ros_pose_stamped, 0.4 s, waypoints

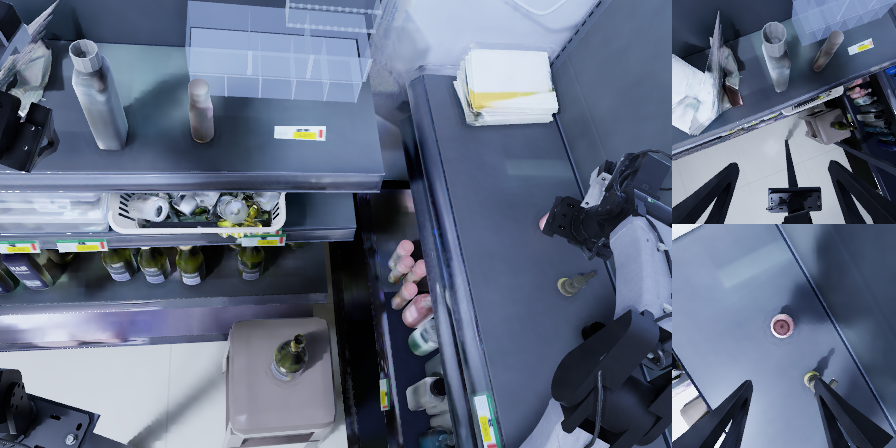R 532 -436 109, 43 -16 -89, -18 -98 10, 68. L 271 351 317, 47 -1 -88, -1 -100 0, 92. Camera 4 0 828, 48 -4 -88, 25 -95 18
right_pose: {position: {x: 0.5318, y: -0.4363, z: 0.1088}, orientation: {x: 0.969, y: -0.077, z: 0.227, w: 0.067}}
right_gripper: {position: 0.0678}
left_pose: {position: {x: 0.2714, y: 0.3510, z: 0.3173}, orientation: {x: 0.970, y: -0.006, z: 0.241, w: 0.004}}
left_gripper: {position: 0.0920}

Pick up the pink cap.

right_pose: {position: {x: 0.5807, y: -0.4488, z: 0.0925}, orientation: {x: 0.951, y: -0.111, z: 0.274, w: 0.089}}
right_gripper: {position: 0.0675}
